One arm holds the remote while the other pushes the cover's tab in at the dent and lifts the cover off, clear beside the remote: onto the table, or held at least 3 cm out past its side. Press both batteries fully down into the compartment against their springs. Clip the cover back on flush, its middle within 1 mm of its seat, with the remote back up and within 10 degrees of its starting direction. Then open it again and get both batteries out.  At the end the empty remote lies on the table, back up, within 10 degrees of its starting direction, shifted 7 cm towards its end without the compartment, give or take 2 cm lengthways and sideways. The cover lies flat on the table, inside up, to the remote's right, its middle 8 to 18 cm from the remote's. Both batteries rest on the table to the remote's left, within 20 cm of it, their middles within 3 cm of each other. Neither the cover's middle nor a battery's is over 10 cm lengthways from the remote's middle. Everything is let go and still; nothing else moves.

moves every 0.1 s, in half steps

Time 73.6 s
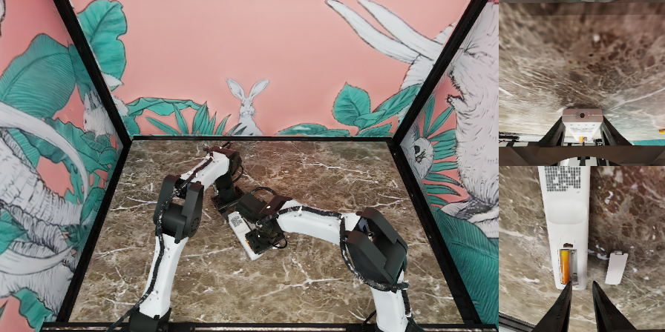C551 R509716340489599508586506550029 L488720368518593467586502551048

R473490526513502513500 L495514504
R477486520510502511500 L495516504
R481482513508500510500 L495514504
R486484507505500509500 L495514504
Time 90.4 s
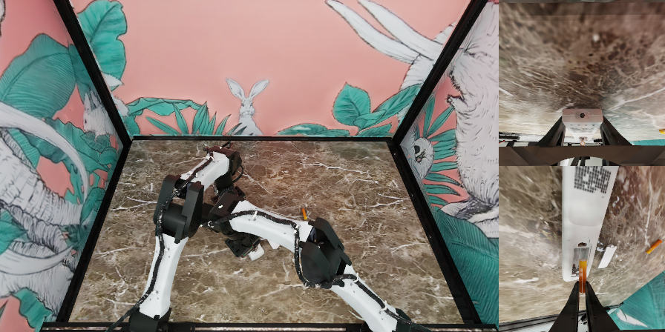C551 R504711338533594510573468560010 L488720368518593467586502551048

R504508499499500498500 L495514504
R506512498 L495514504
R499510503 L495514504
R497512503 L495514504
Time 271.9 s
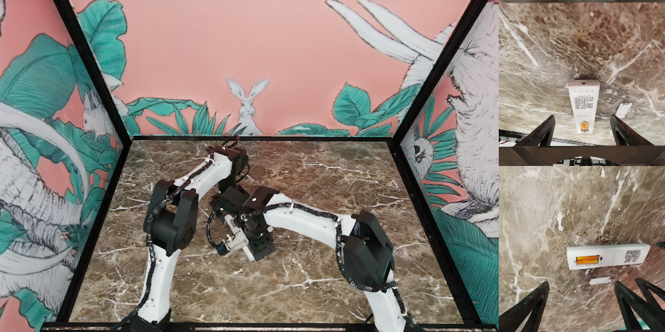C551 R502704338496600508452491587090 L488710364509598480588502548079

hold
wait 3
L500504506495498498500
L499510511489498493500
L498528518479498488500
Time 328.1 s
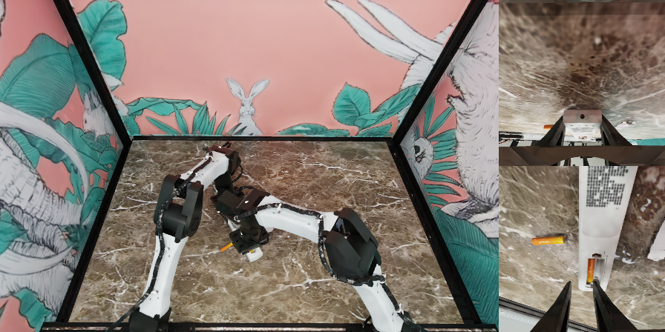C551 R498714337494600497586507550031 L487720367517592465587502549048

hold
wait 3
R503504503497500497500
R506508506494500494500
R504508505494500494500
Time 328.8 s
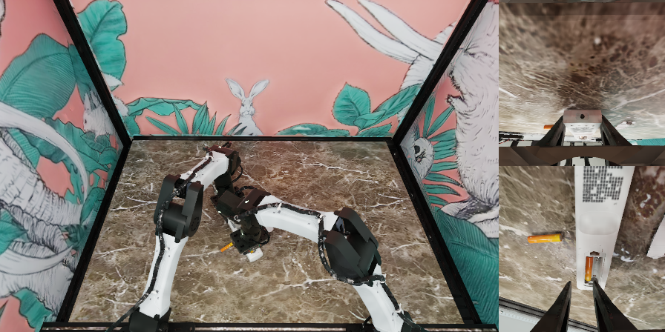C551 R500714337495600496587506549031 L487720367517592465587502549048

R500514506494498496500
R498522501
R497524499
R496526499
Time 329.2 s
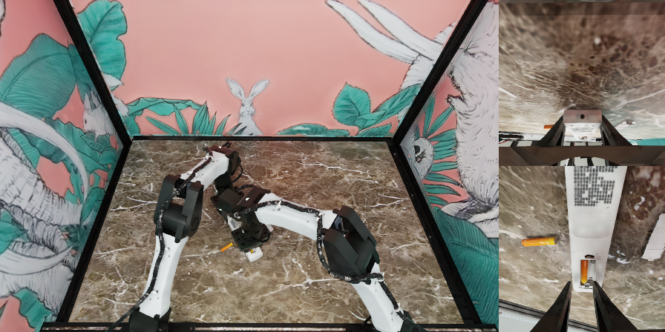C551 R500715338496600495587505549031 L487720367517592465587502549048

R496524499
R496524499
R496524499
R495522498
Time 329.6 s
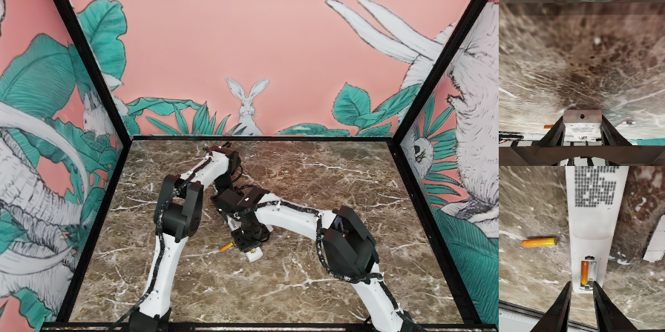C551 R500715338496600496587505549031 L487720367517592465587502549048

R497522497
R497522497
R497522497
R497520499
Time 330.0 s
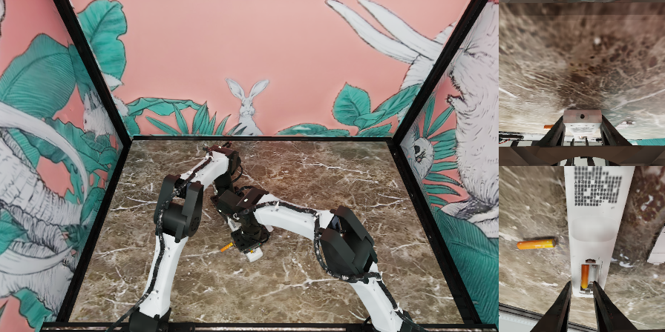C551 R500717338497600494587505549031 L487720367517592465587502549048

R497510499
hold
hold
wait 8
R498498501501500502494
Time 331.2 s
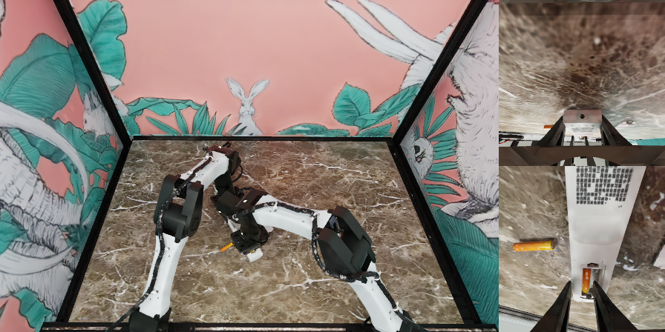C551 R500718338497600493587506550030 L487720367517592465587502549048

R498496501501500502494
R498498501501500502488
R500498500502500499488
R501498502502500499488
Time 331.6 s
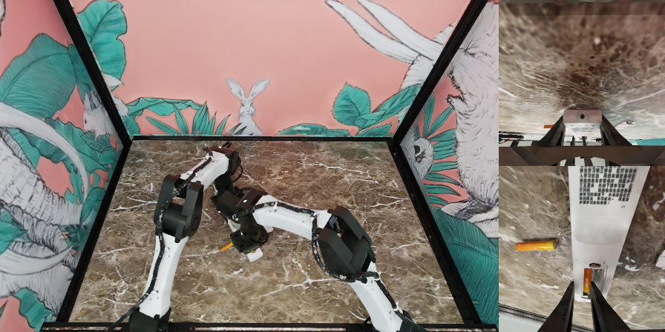C551 R499718338496600493587507550022 L487720367517592465587502549048

R503498501502500499489
R503498501502500499494
R503498501502500499494
R503496501513500500494
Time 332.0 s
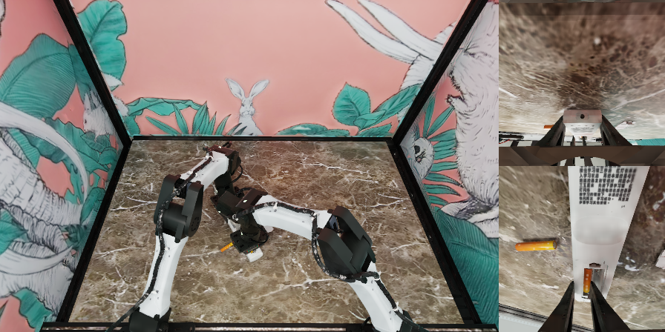C551 R499718338496600493587507550022 L487720367517592465587502549048

R503496501523502500504
R503494501537502502500
R501494502545502501500
R501494502549502500500
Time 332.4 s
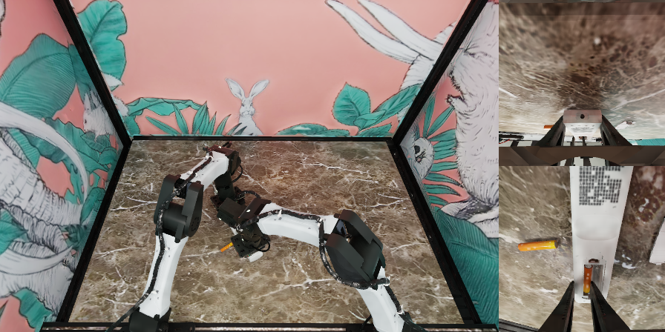C551 R499718338494599509587501549022 L487720367517592465587502549048

R501492502549504500500
R501492502549506500500
R502492499549506502500
R504492499549508500500
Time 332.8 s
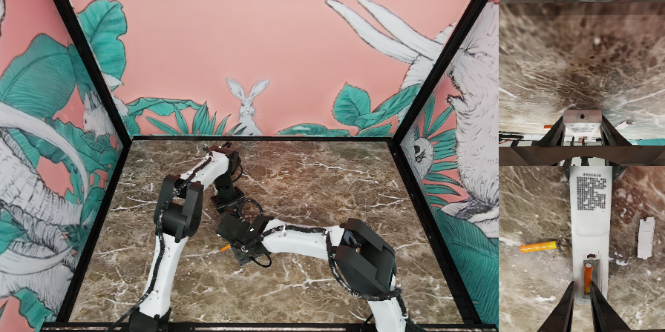C551 R500717338493595532588491546023 L487720367517592465587502549048

R503492497547508503500
R503492497545504501500
R503494497544500504500
R504494499530488502500
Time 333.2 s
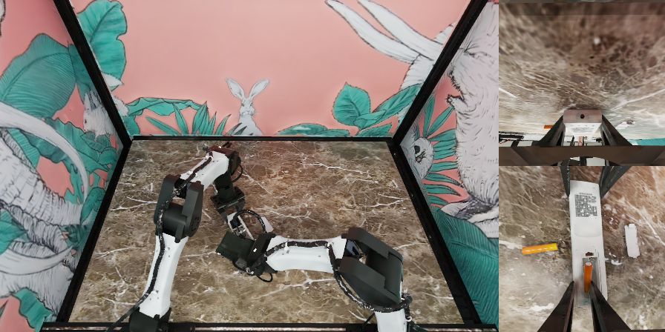C551 R499717338492587549589483543022 L487720367517592465587502548048

R502494499518478502500
R502496499510480499500
R502496499507484496500
R504496499504488494500
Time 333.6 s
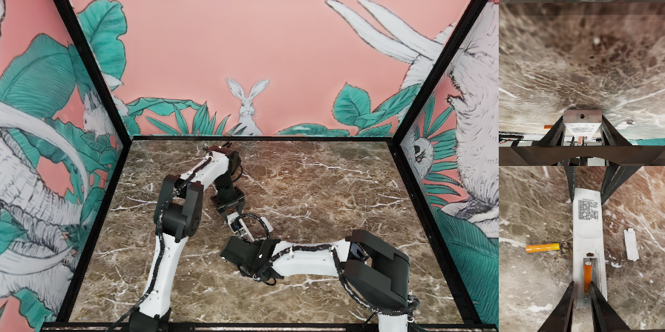C551 R499717338487583554587483546022 L487720367517592465587502548048

R503496497502490495500
R503496497502490495500
R503496497502492495500
R504496499502492495500
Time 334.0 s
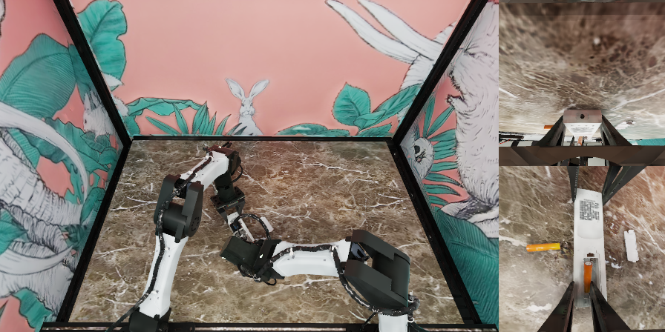C551 R499717338487583555586482548022 L487720367517592465587502548048

R503496497503494497500
R503496497
R504496499
R504496499
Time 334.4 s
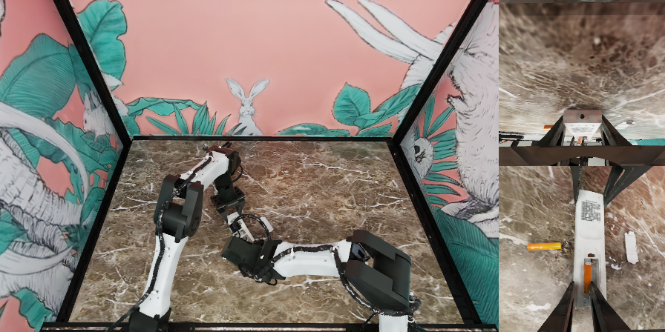C551 R499716338486582555585481550022 L487720367517592465587502549048

R503496497
R503496497
R504498499499502498514
R504498499499502498509
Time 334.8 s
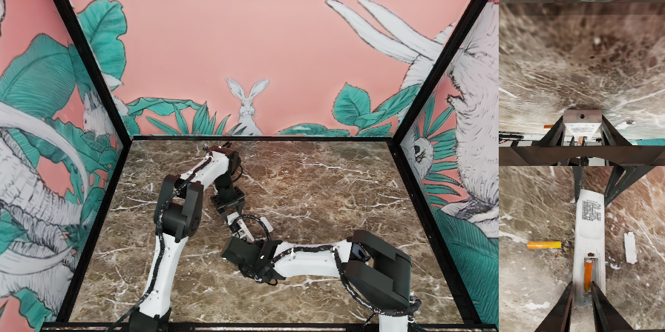C551 R500716337487582555583478552029 L487720367517592465587502549048

R502498499498504501505
R494500506498508507500
R490502508499508509500
R490502508499508509500
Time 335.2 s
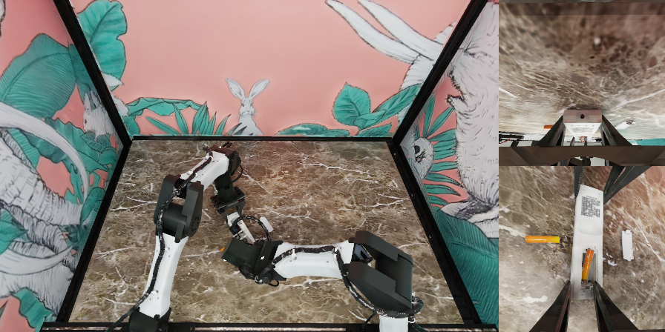C551 R501716336489583555582477552032 L487720367517592465587502549048

R490502508499506509500
R489496506499504509500
R489490506500502506500
R488480502
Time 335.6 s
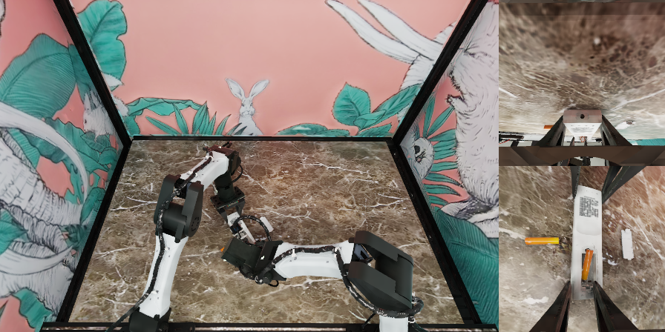C551 R501716336488583555584478550032 L487720367517592465587502549048

R488470502
R489470504493500504500
R491474505489500504500
R489476506475502507495
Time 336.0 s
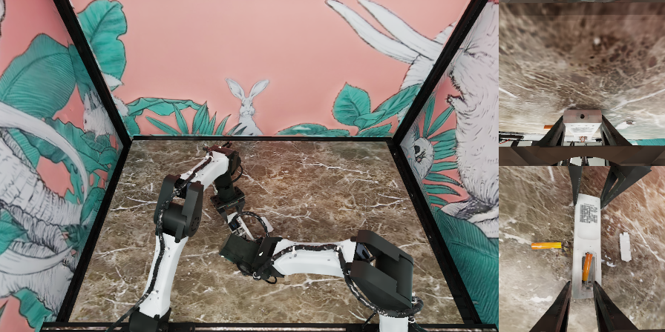C551 R499713337488584553584480550031 L487720367517592465587502549048

R490478508462502507495
R490484508453502506494
R492498503450500502500
R501524491454498495500
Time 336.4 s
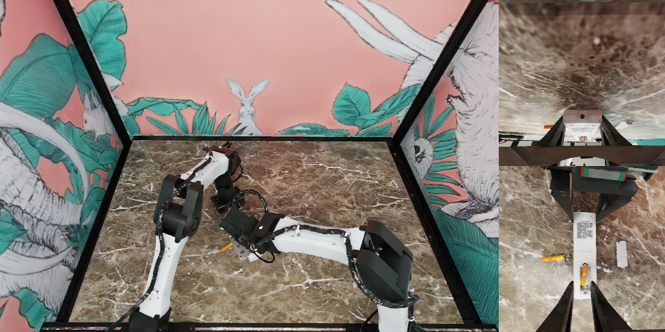C551 R497705343484589542587493548024 L487720367517592465587502548048

R509540482459496493500
R512540479470494491500
R508532480479494495500
R500522487489494498500
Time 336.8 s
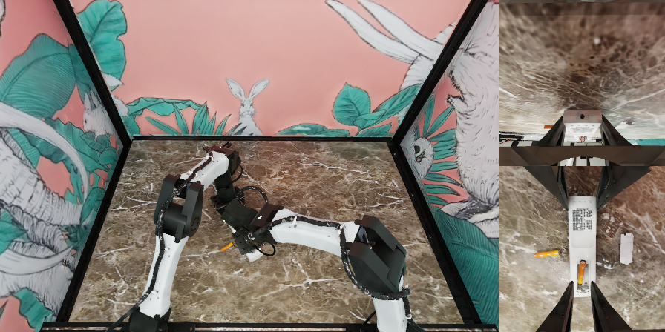C551 R499709343487595529588498547024 L487720367517592465587502548048

R497516491491494499500
R495516491493494498500
R496516493493494498500
R497516492493494498500
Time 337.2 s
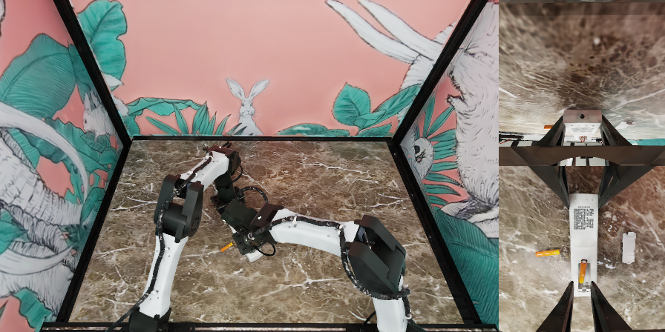C551 R499710342486595528588499548024 L487720367517592465587502548048

R498514494495494498500
R499508496
hold
hold
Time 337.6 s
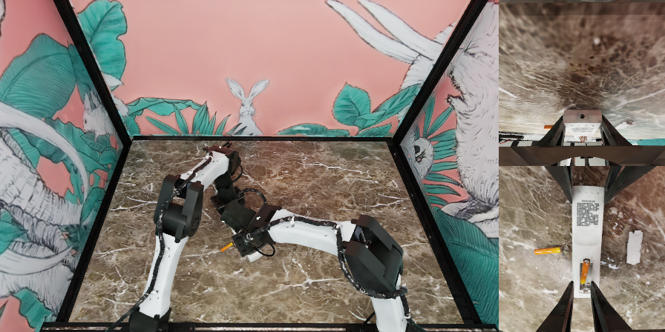C551 R499711341487596525587499550024 L487720367517592465587502548048

hold
hold
hold
R498506511500512500500
R496510520500520500500
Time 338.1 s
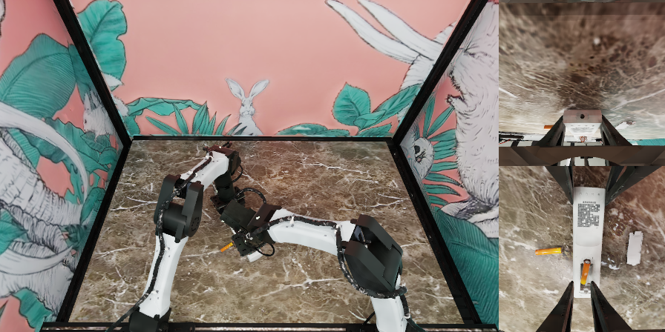C551 R498711342486596525587499549024 L487720367517592465587502548048

R495510523501524502500
R501512521500520500500
R505510520502514499500
R503510520502510499500
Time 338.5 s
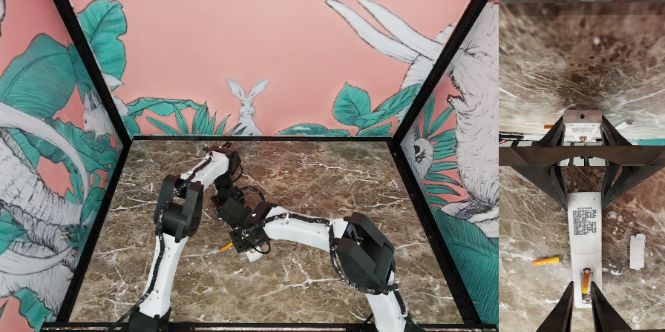C551 R497713344488596525590500544024 L487720367517592465587502548048

R503508516504506499500
R501508515504506499500
R499510515
R499508515504504501500
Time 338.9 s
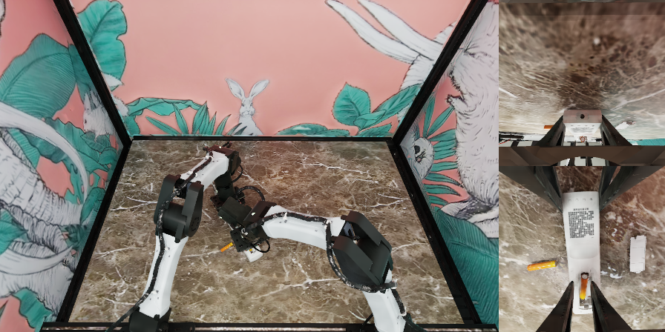C551 R498715345489596525590500543024 L487720367517592465587502548048

R498506513504504501500
R498502511505504502500
R498500511505504502500
R499500509
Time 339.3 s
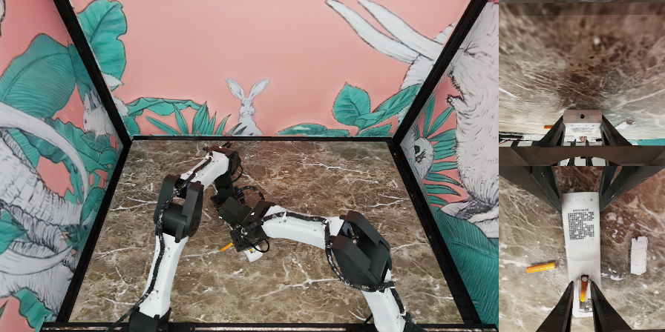C551 R497715346488596525591500542024 L487720367517592466587502548048

R499500509
R500502506
R502502506
R503502503
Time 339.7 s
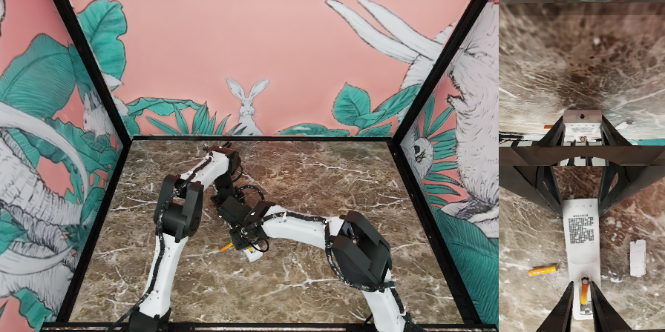C551 R497715347488596527591500542024 L487720367517592466587502548048

R504504501
R506504498
R505504496
R505504496
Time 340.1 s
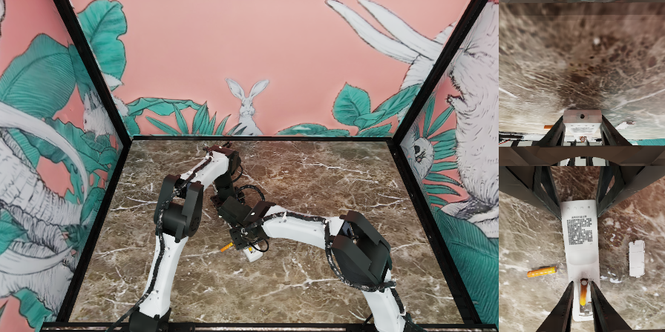C551 R497715347488595527591500541024 L487720367517592466587502548048

R503502497
hold
hold
R502502499499500498495
R504502499499500498495
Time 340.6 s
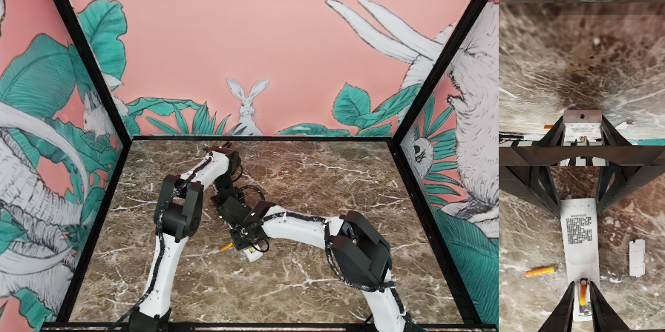C551 R497715347488595527591500541021 L487720367517592466588502548048

R504502499499500498490
R504502499499500498491
R504502499499498498492
R504502499499500498494
